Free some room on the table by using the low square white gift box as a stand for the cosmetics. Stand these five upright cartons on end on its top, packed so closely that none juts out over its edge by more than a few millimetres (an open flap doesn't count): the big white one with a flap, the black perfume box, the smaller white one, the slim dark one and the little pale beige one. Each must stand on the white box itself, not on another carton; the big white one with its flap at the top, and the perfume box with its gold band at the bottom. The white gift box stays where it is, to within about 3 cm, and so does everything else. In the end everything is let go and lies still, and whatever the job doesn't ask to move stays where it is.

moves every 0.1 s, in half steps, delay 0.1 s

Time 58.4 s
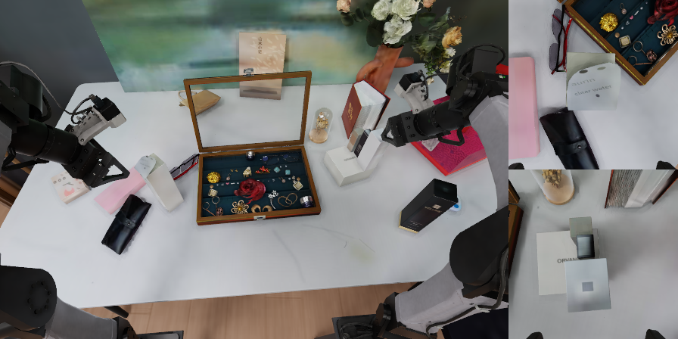C555 R586619357487585552597501524069 L424610331533588534576497435084

R534498394494540506509 L507500513508498503500
R534506396496542506506 L505492510508498505500
R534508396496544504509 L504488506508498505500
R532506398498544504506 L504486504508500505500
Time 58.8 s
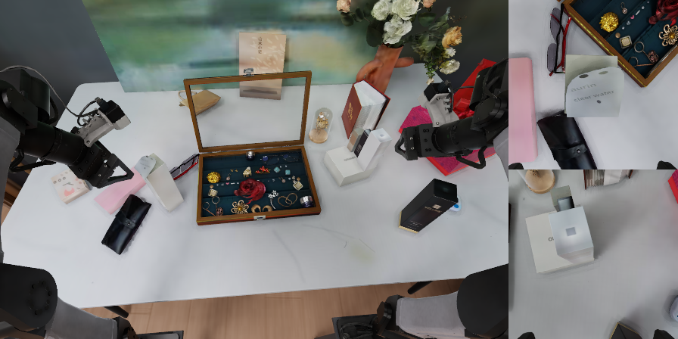C555 R590617343495584554600502506080 L425612332533588533576496435085

R533502402500544502500 L504486504508500503500
R533508402498544502500 L504486504508500503500
R531512400498542502500 L504486504508500503500
R529514404496538504500 L504488502506500502500
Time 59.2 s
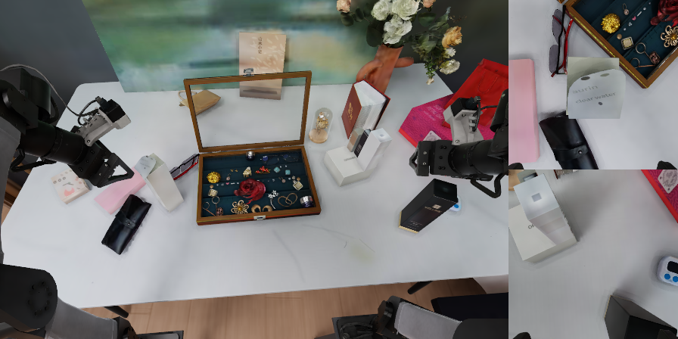C555 R595615331506583556599502486084 L425611333532588535576498435085

R522516425496528504500 L502494500
R519520435496524504500
R514526441494520504500
R515526439494518504500
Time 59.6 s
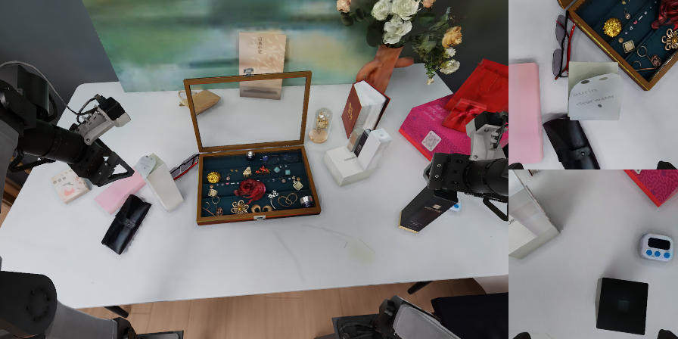C555 R599615322514582556596502473084 L426610333531588537576500435085

R512520445496516502500
R505518456496512502500
R503524466496508504500
R504528472496508504500
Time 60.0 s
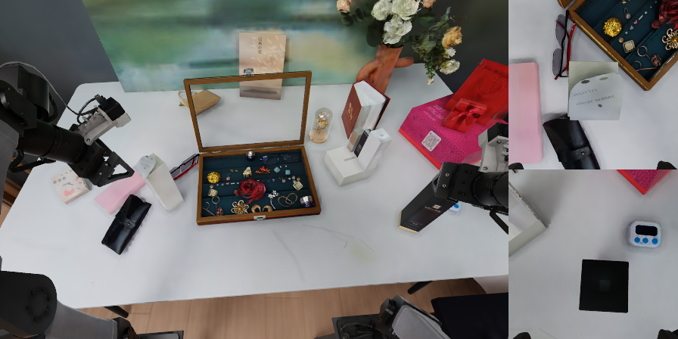C555 R601616317518582555594502467084 L426610333531588537576500435085

R506532474496508504500
R506528478498506502500
R507524482500506500500
R509518485500506498500
